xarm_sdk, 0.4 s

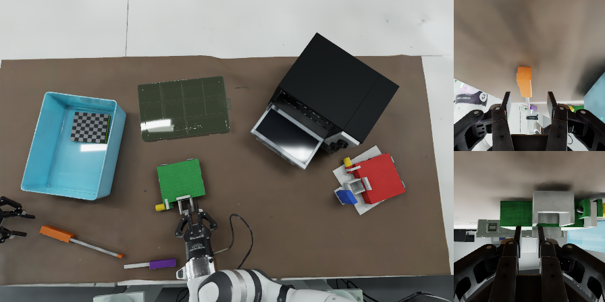R 393 118 51, 86 18 -48, -20 98 1, 22. L 345 637 65, -28 -67 -68, 94 -34 -5, 51. Camera 458 19 877, 14 -1 -99, -1 -100 1
right.set_servo_cartesian([393.4, 118.4, 50.7, 179.1, 61.2, -169.1])
right.set_gripper_position(210)
left.set_servo_cartesian([345.5, 637.4, 65.4, -175.6, 46.7, 73.1])
left.set_gripper_position(492)

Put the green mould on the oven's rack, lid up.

right.set_servo_cartesian([401.0, 128.1, 26.7, 177.2, 60.2, -171.1])
right.set_gripper_position(216)
left.set_gripper_position(489)
